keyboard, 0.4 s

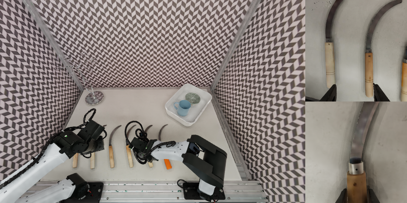R -45 782 236, -12 94 32, 94 0 35, 25. L -300 655 233, -10 94 33, 96 1 28, 46. Camera 798, -1 78 63, 100 1 0

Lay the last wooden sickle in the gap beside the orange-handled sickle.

R> d1 r3 z21
